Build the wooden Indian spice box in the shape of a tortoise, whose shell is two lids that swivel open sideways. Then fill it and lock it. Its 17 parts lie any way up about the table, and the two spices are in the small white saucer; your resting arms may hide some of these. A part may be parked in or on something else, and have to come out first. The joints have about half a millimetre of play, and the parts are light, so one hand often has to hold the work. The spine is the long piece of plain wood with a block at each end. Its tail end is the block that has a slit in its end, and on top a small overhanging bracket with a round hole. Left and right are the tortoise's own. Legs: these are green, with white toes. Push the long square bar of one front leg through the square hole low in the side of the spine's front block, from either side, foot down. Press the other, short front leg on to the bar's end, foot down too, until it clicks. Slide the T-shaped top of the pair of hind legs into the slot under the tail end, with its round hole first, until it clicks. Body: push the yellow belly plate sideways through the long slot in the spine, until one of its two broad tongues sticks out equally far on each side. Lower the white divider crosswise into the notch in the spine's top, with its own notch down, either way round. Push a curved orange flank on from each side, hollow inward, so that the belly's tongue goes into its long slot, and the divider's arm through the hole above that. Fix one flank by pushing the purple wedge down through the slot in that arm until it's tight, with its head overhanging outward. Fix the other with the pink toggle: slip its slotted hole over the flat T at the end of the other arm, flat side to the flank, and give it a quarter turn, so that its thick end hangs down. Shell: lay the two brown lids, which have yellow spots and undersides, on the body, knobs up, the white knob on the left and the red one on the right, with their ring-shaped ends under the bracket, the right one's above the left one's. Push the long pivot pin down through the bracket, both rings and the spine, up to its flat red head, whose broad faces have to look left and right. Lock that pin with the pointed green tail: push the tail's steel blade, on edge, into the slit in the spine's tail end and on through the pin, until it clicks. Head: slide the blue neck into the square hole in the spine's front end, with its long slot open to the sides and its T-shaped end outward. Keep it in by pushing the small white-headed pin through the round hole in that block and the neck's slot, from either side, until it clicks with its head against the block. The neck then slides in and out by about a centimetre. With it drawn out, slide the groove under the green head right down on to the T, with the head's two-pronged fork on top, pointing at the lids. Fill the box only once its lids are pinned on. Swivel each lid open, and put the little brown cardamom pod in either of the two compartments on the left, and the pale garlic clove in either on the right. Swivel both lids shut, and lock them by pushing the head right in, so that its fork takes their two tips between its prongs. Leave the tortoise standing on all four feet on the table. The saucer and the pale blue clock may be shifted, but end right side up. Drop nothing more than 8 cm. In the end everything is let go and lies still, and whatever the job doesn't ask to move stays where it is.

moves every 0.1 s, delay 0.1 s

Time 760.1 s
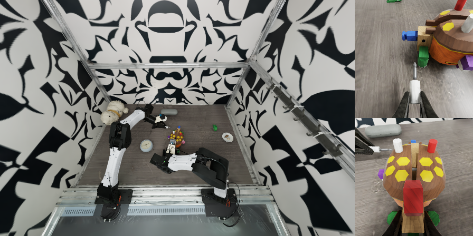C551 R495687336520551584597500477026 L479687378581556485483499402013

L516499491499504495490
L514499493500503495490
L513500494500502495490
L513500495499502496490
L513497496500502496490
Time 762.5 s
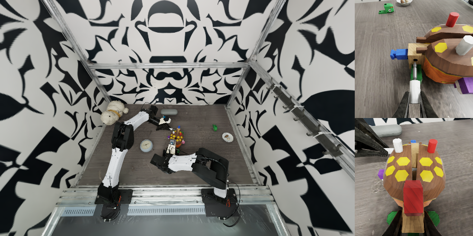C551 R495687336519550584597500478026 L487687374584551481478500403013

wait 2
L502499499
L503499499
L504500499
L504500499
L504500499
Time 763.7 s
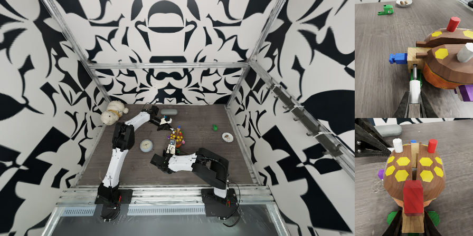C551 R495687336519550584597500478026 L489687373584551480478498402013

L503500499
L502500499
L502500500
L502500499
L502500500
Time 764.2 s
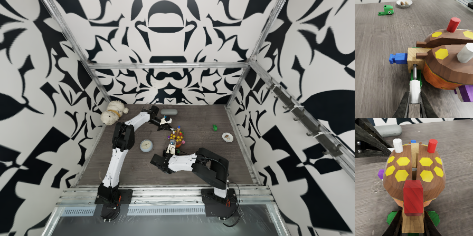C551 R495687336519550584597500477026 L489687373584550480478498402013

hold
hold
hold
L505499499
L509499498
L511499498
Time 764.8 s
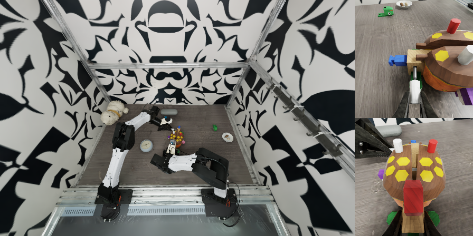C551 R496687336520550584597500477026 L491687373584550480477500403013

L510499498
L509500498
L511500497
L509500497
L504500498
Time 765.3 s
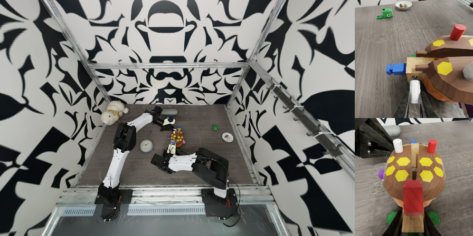C551 R496687336520550584597500477026 L496687372584550481477501403013

L503500498498498502490
L503500498498498502490
L506500498
L505500498
L505500498
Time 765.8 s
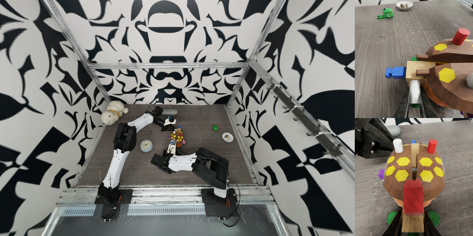C551 R496687336520550584597500477026 L496687372584551481479499402013

L505500498
L505500498
L505500498
L505500498
L504500498
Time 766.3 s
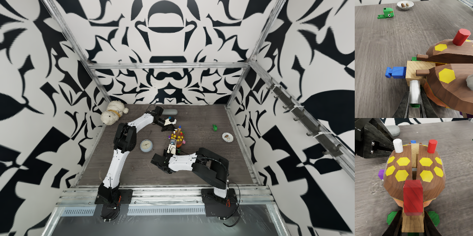C551 R497687336521550584597499476026 L497686372584551482479499402013

R498500499 L503500498
R497500499 L502500498
R498500499 L502500498
R497500499 L502500498
R498500499 L502500498
R498500499 L502500498
R498500499 L502500498
R498500499 L502500498
R498500499 L502500498
R498500500 L502500498
R498500500 L496500500
R498500500 L490500502
R498500499 L490500501
R498500500 L490500501
L491500501
L491500501
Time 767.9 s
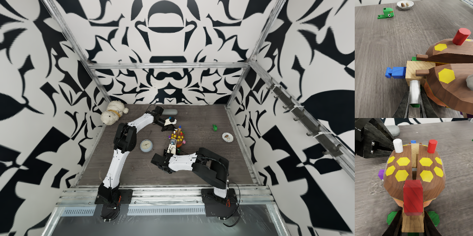C551 R497687336521550584597499476026 L497686372584552482479500402013

L491500501498500500514
L491500501498500500512
L491500501498500500510
L492499504
L494500504
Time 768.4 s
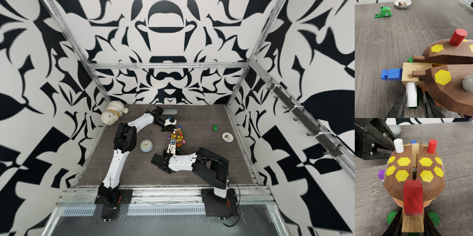C551 R496687336521550584597498478026 L497686371583552480477499403024

L495501503
R500500500500501502521 L496502503
R500500500500501502521 L497502503
R501499501501501502518 L499502502
R505496503503503499500 L501502501
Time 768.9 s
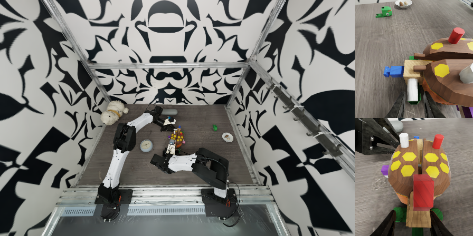C551 R494688335518553583598500479045 L495686371583552481478499402024

R507496504503503498500 L501502500
R508496503503503498500 L501502500
R505490490503502498500 L491497503
R501483477503502497500 L481491505
R499469476502501498500 L470486506
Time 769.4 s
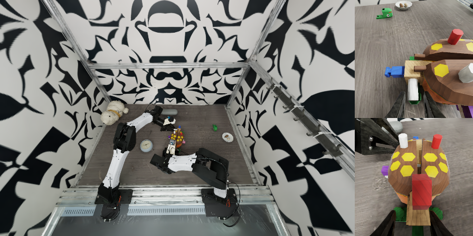C551 R494687333519552583598500478045 L494685372584551481478500402024

R498456482 L462485504
R504452490502503499500 L463486500
R508451499499503497500 L463487494
R511454504496503495500 L464487490498502502500
R513457507493503493500 L463488488498502502500
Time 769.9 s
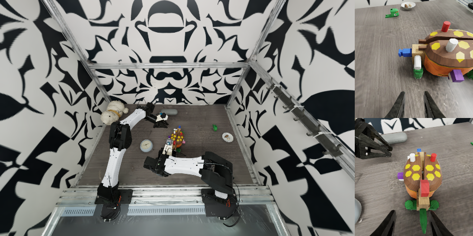C551 R490670329517552584597504478045 L479680376584552483480500402024

R513467513487503494500 L461483487
R513477517482503493500 L458477487
R513489514481501493500 L464475487
R511499515477500493500 L466470485501502500500
R509509516472498493500 L467467484
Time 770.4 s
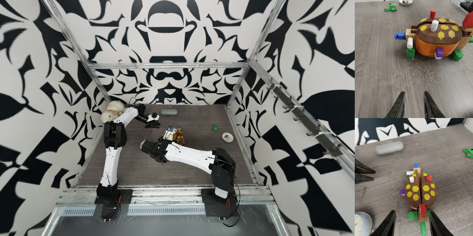C551 R492655337522562575596502471045 L464679375584551482481497402024

R510516521469498495460 L478469485502503500500
R512519521468497497460 L487472488502502500500
R513525518468494500475 L496477489502502501500
R511529516468493503500 L499479490
R506525506476493502500 L500480491
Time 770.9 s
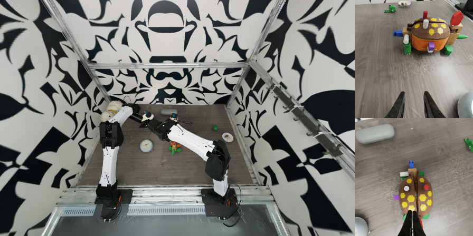C551 R498658350522583552595495468000 L457676373585550482480498402024

R503525505479492504500 L500481491
R502523504481492505500 L500484492
R501522507482493507500 L500492494
R501519508485494506500 L500502495
R500519504488494505500 L500508497
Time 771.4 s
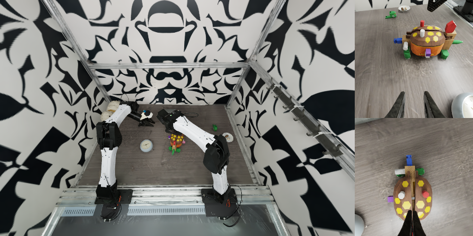C551 R502663355515592536596496471000 L457670372585551483480500402024

R497518501490494504500 L500507499
R496517501492494504500 L500504501
R496518502492495504500 L500504501
R498519504493496503500 L500503501
R499521504492496503500 L500503501
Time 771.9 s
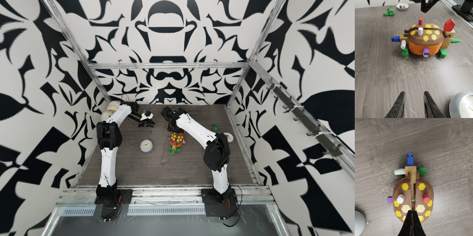C551 R502664356509595531597499474000 L457671371584551482479499402024

R498520503493496502500 L500503501
R497517500494496502500 L500503501
R497515499495497501500 L500503501
R497513498496497501500 L500503501
R498513498496497500500 L500503501
